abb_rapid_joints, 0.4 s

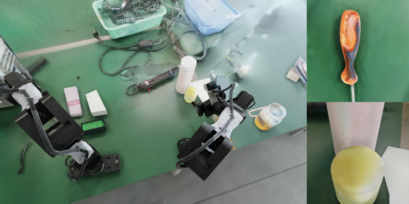R joints -52 48 16 -35 -55 -61, 202 -262 98, 79 33 -52, 38 -93 0, 87. L joints 38 85 56 -42 3 7, 256 418 98, 29 16 -94, 51 -86 1, 55. Camera -197 41 865, 47 -10 -88, -16 -99 2
T_ROB_R: MoveAbsJ [-52.0,47.8,16.4,-34.8,-55.4,-60.9], vmax, fine, tool0;
T_ROB_R: g_MoveTo 87.4;
T_ROB_L: MoveAbsJ [37.6,85.4,55.5,-41.7,3.2,6.7], vmax, fine, tool0;
T_ROB_L: g_MoveTo 54.9;

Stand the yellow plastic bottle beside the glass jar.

T_ROB_R: MoveAbsJ [-48.6,48.3,13.5,-29.2,-53.3,-55.9], vmax, fine, tool0;
T_ROB_R: g_MoveTo 86.8;
T_ROB_L: MoveAbsJ [37.8,87.6,56.0,-40.0,3.2,6.9], vmax, fine, tool0;
T_ROB_L: g_MoveTo 54.0;
